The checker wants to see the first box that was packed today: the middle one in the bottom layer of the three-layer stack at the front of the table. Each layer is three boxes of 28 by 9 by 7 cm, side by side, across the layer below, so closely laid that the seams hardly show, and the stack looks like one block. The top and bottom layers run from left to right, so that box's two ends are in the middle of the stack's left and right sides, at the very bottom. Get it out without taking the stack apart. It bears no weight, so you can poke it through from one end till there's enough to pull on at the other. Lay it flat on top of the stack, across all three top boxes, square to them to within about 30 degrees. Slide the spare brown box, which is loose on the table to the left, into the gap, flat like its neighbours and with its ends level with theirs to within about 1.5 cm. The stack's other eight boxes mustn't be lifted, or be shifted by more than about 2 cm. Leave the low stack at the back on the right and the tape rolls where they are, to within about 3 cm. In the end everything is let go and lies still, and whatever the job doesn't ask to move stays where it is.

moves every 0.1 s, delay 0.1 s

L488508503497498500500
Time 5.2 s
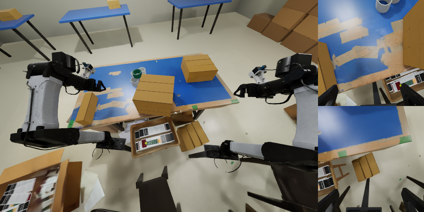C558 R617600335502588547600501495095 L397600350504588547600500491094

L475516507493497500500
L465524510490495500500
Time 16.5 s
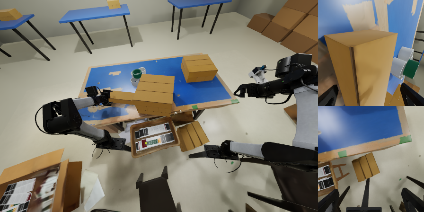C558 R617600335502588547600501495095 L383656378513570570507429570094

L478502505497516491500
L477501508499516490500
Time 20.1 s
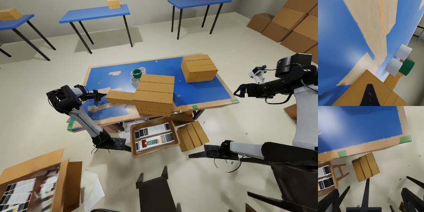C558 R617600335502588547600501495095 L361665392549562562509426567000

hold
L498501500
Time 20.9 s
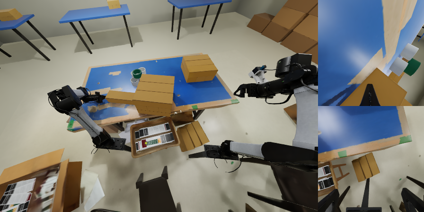C558 R617600335502588547600501495095 L365670387551563558507429570000

L501477478507501505500
L506478490507501505500
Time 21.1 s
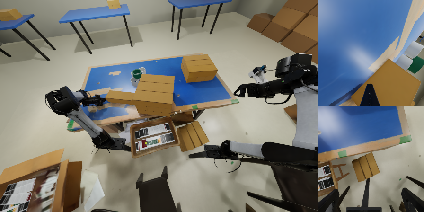C558 R617600335502588547600501495095 L366670381551564558506430571000

L514483497506502503500
L518486500505502503500
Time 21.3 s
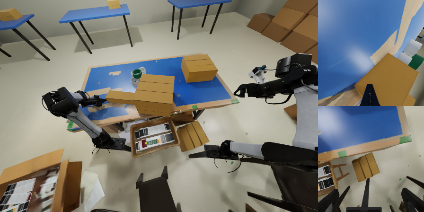C558 R617600335502588547600501495095 L367668378549564559507429570000

L520486501504501502500
L522486501503501501500
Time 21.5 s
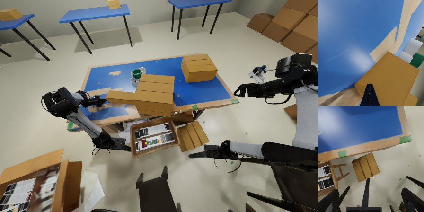C558 R617600335502588547600501495095 L369668378548564560509428569000

L519486501503501500500
L512486502503501500500
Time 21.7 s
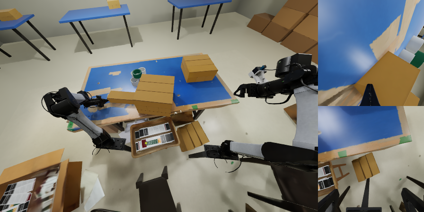C558 R617600335502588547600501495095 L373668377549564560509429569000

L509486502503500500500
L510487502503501500500
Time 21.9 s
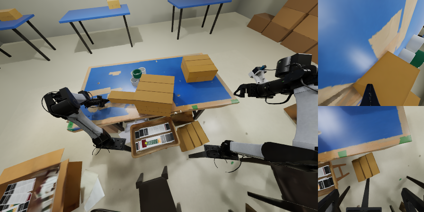C558 R617600335502588547600501495095 L373668377549564560509428569000

L513487501503501501500
L514487501503501500500
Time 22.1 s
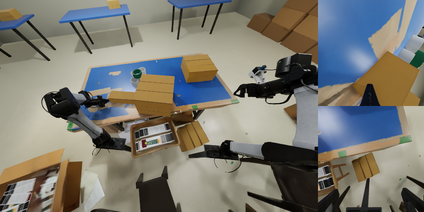C558 R617600335502588547600501495095 L374668377548564560508428569000

L515487500
L510487501
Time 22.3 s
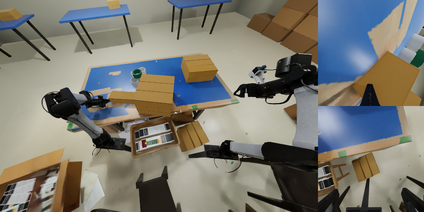C558 R617600335502588547600501495095 L376668377548564560509428569000

L507487502503501500500
L505487502503501500500
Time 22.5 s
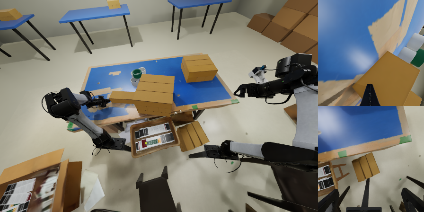C558 R617600335502588547600501495095 L377668377548564560508428569000

L505487502503502500500
L505487502503502501500
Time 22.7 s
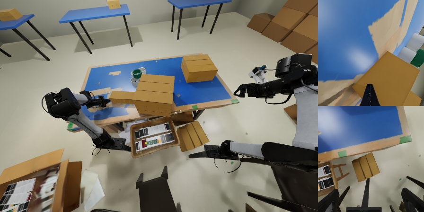C558 R617600335502588547600501495095 L377668377548564560508428569000

L505487502503502501500
L504488502503502500500
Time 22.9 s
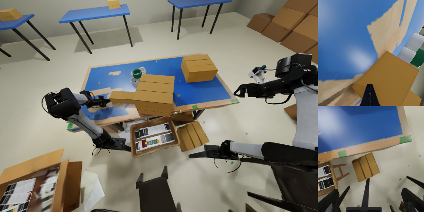C558 R617600335502588547600501495095 L377667377548564561509428569000

L503491500
L503496499
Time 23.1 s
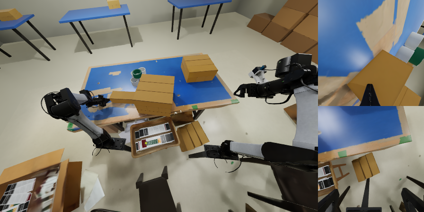C558 R617600335502588547600501495095 L378666378547563561510427568000

L502498499
L502498499
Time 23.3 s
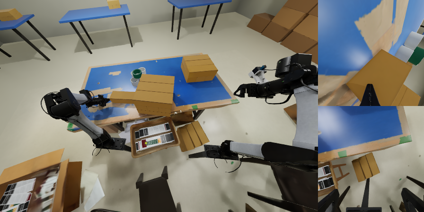C558 R617600335502588547600501495095 L378665378548563561510427568000

L502498500
hold
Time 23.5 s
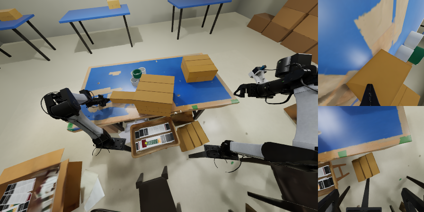C558 R617600335502588547600501495095 L378665378548563561510427567000

hold
hold
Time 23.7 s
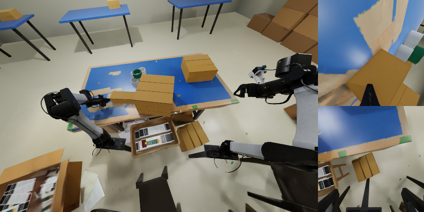C558 R617600335502588547600501495095 L378665377549562561509427567000

hold
hold
